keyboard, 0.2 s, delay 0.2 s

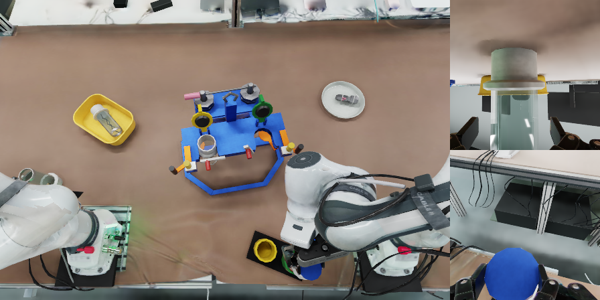R 216 732 -89, 18 71 -68, -97 0 -25, 62. L -704 849 194, 49 21 85, -86 -1 50, 84. Camera 934, -2 94 33, 100 2 0

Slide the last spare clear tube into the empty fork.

R> x40 L> d1 f1 w1 x3
